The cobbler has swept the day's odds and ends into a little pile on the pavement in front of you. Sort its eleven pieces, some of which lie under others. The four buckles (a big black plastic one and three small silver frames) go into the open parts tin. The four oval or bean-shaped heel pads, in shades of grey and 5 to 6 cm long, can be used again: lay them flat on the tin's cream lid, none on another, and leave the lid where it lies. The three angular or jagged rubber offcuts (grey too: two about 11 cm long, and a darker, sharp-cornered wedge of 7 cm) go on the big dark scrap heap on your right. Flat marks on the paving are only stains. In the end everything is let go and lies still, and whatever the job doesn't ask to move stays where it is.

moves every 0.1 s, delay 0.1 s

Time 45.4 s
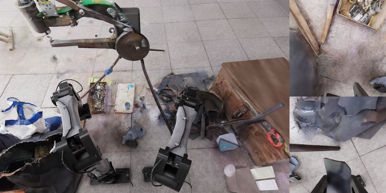C556 R539690333504600505586499449037 L416690341497600505592501540046

R562517567505518500500
R557522568505516498500
R556526565505514496500
R539538546503510497500
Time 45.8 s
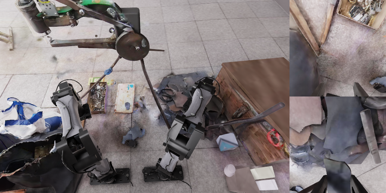C556 R559695352504600504576499435037 L416690341497600505592501540046

R523548529501506498500
R508545516500503499500
R501542511499501500500
R498534507
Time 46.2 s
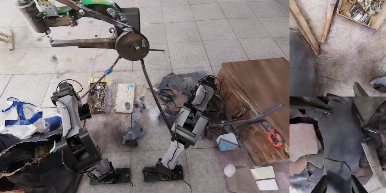C556 R565705360505600503572498430037 L416690341497600505592501540046

R498528505499500501500
R497521503
R497518503
R497517502499500501514
